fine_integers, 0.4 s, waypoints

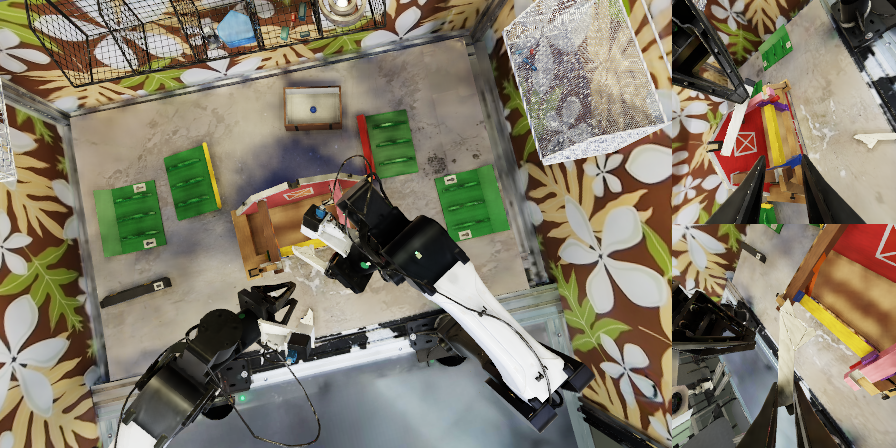R 215 -57 260, -16 59 -79, 57 -60 -56, 14. L 184 31 240, 29 -71 -65, -81 18 -55, 37. Camera 248 -70 867, 8 -2 -100, -21 -98 0
21465,-5696,26030,-23452,-8140,-616,1422,18445,3066,23956,14730,-22846,12353,3743

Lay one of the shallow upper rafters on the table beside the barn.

21047,-5450,27149,-23131,-8106,-854,0,17863,3570,25516,8662,-23600,12568,3804
